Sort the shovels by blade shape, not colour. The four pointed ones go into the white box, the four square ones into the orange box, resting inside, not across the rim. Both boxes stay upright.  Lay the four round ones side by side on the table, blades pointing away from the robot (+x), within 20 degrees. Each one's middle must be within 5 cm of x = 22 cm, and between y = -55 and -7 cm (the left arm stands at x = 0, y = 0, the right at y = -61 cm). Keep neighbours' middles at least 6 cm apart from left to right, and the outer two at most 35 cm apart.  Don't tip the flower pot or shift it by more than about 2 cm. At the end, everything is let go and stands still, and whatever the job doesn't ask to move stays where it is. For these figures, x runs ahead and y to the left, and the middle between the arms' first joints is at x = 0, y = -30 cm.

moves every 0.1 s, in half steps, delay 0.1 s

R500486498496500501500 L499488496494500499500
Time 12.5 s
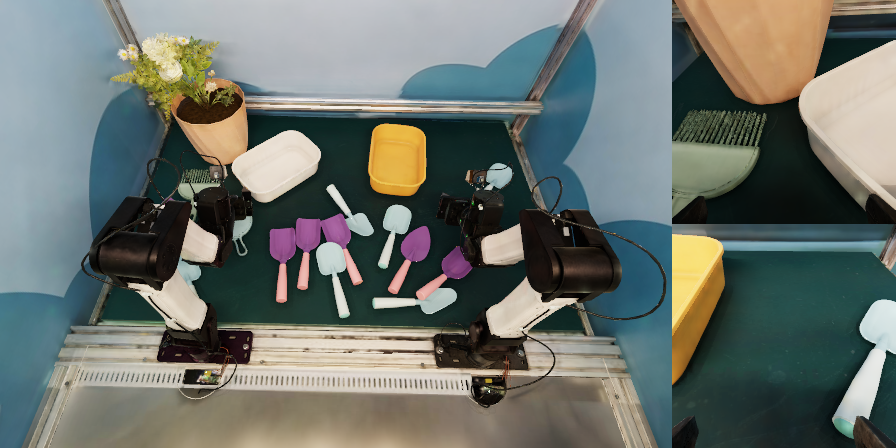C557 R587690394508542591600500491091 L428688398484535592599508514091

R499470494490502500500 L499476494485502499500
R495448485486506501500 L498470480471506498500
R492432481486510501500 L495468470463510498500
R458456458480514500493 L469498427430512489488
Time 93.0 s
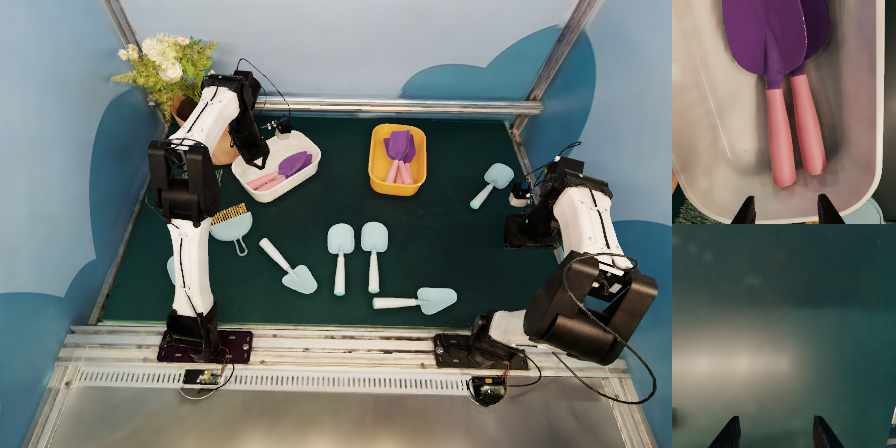C557 R607679350506599514600494497043 L451679409508599509545504411037

L538482377509604514506
L539480374511612512500
L540482366508614510505
L538486360504614509500
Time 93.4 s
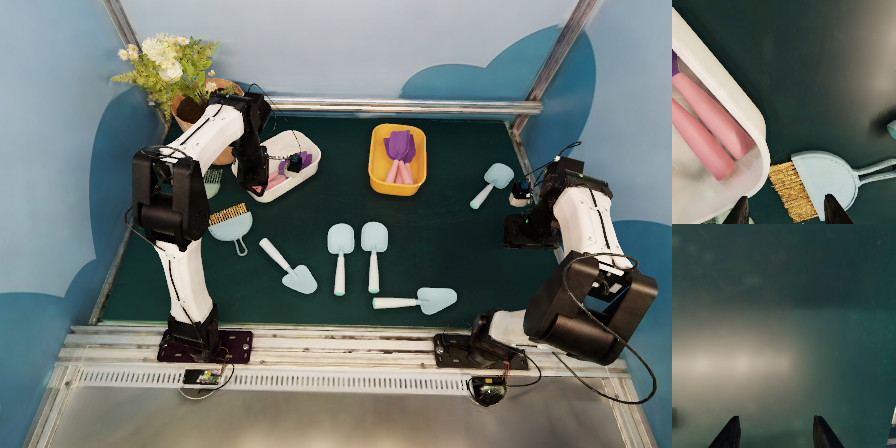C557 R607679350506599514600494497043 L455679387503600503494504400043

L540498366504612509506
L541508372506610507500
L541542390505594503500
L539568407504578499500
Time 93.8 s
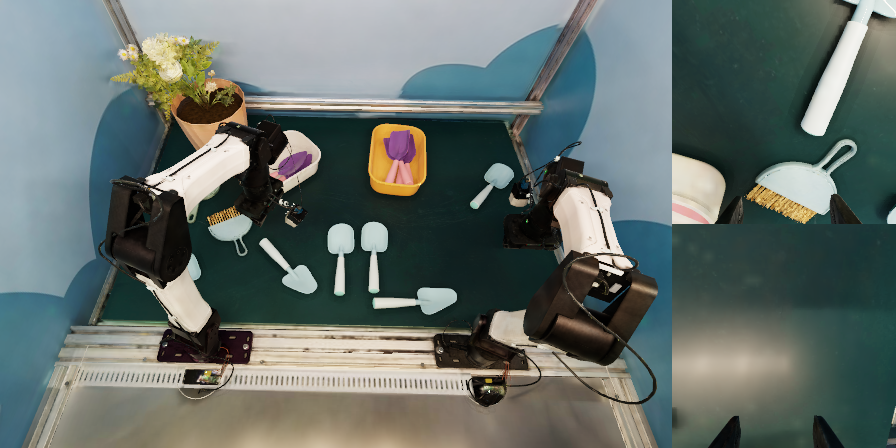C557 R607679350506599514600494497043 L461681365498600503442501418049

L524570433498546498500
L514556454493522497500
L512524481497508495500
L512508489498504492500
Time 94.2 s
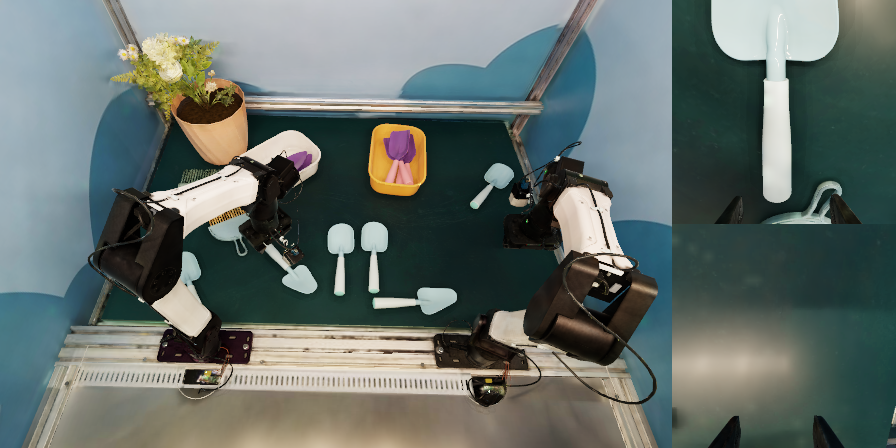C557 R607679350506599514600494497043 L462691356496600500429497430049

L512504489498502492500
L509504486497502495500
L509504484497502495500
L508504482495502495500
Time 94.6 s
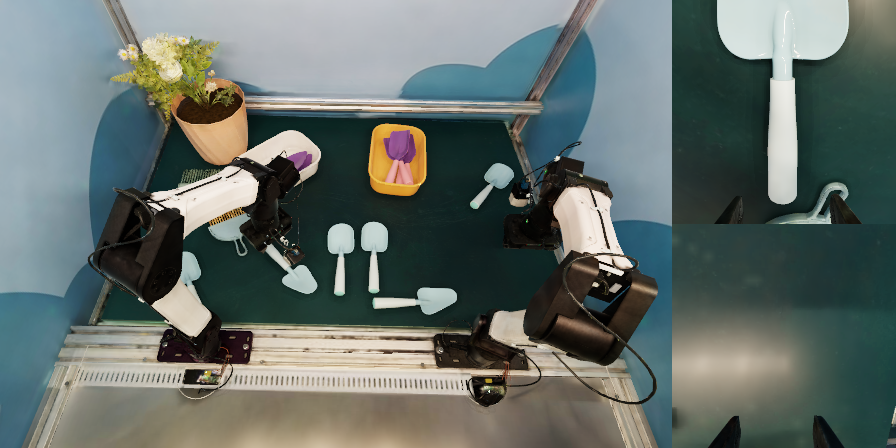C557 R607679350506599514600494497043 L462691357496600501428498430049

L507502484495502495500
L510498488497502495500
L508496492
L505496493
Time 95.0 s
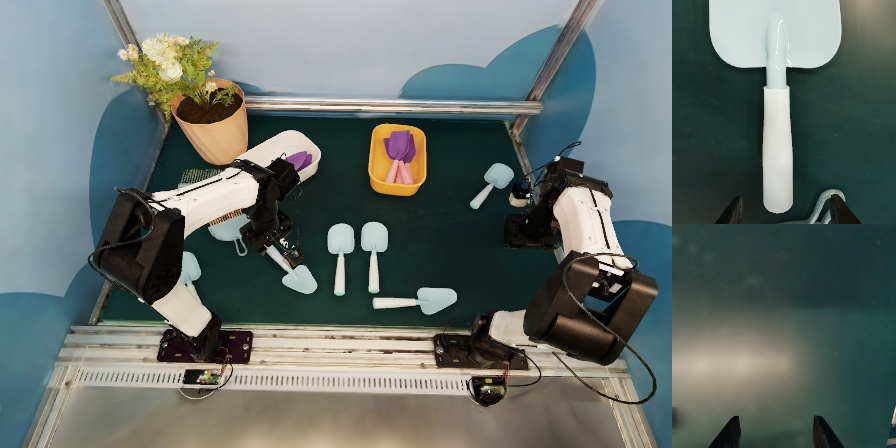C557 R607679350506599514600494497043 L463692355497600499428498431049

L503496497
hold
hold
hold
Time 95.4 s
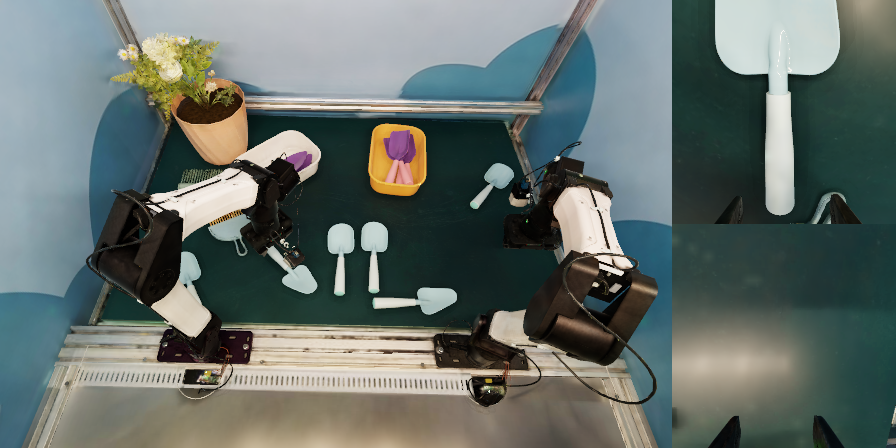C557 R607679350506599514600494497043 L463692355499600499428499431049

hold
L505526503
L512550508502500500500
L512564508
L508566510
L505554513502498500500
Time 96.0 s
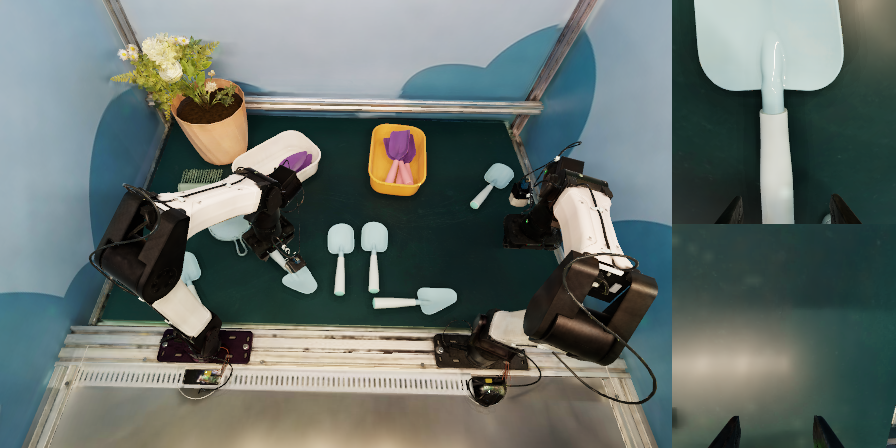C557 R607679350506599514600494497043 L464698354498600498426497432049

L505544513
L503536512500498500500
L502534508
L500526508
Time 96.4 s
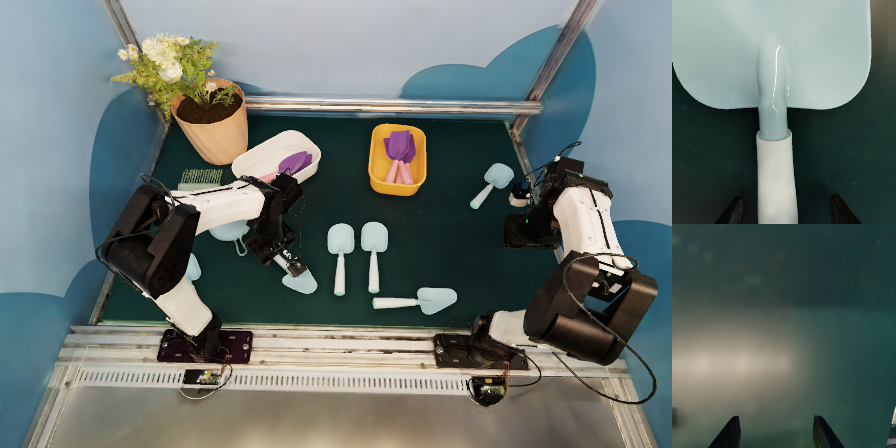C557 R607679350506599514600494497043 L464703354499600499426498432049

L499522506
L499514506500496500460
L501512506500498500460
L501510504500498502480
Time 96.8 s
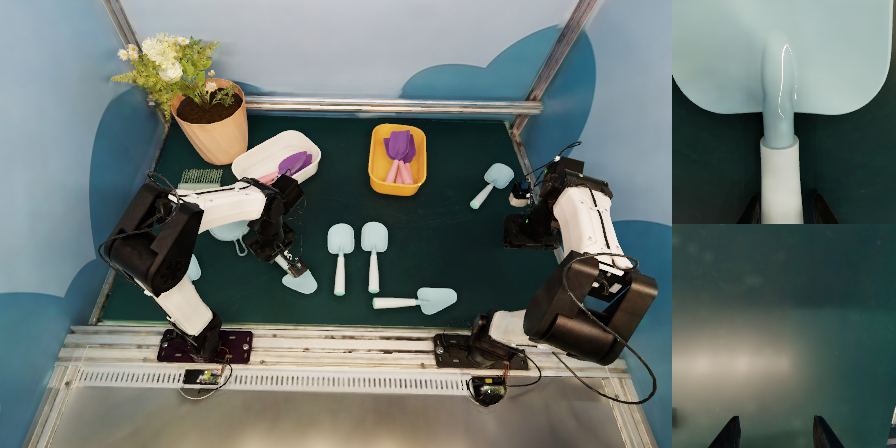C557 R607679350506599514600494497043 L464704355499600500426499432021

L499508504500498502488
L497508503498496502488
L496506501498496502488
L496484499
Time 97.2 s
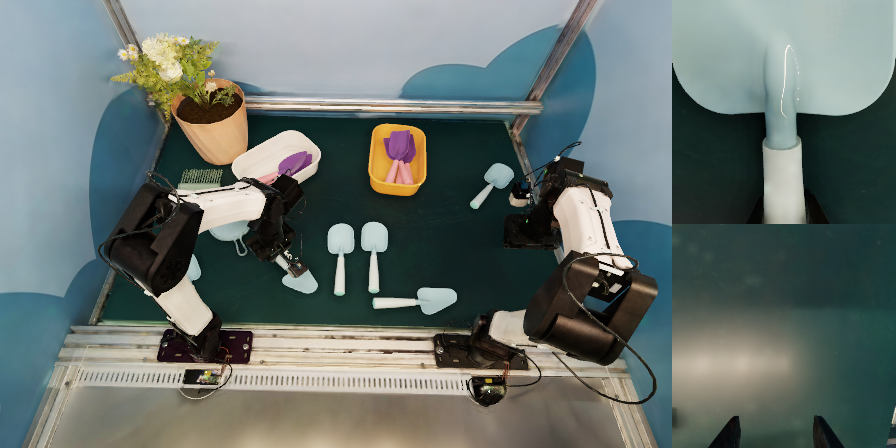C557 R607679350506599514600494497043 L464704355499600500426499432021

L495462497
L490424492495498503490
L490388490495498505490
L492378492495498503490
